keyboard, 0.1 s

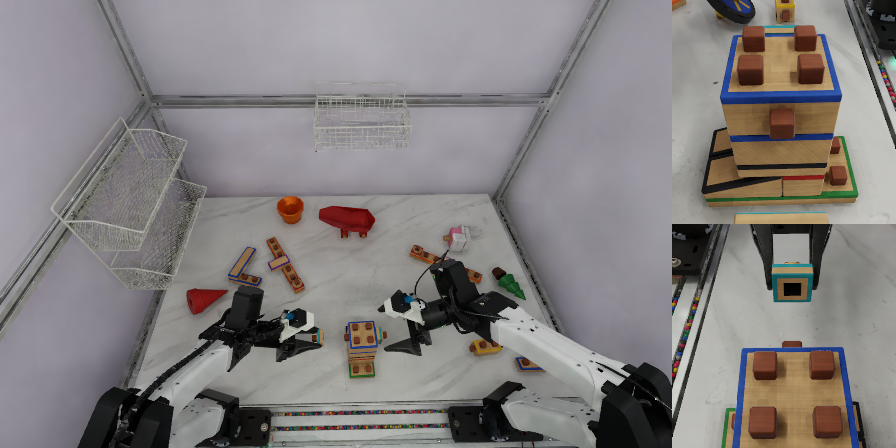R 117 719 299, -86 50 -6, -7 0 100, 87. L -43 762 292, 93 36 6, 6 0 -100, 30. Camera 878, 0 76 65, 100 0 0

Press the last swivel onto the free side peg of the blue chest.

R> a6 f7 s1 L> x30
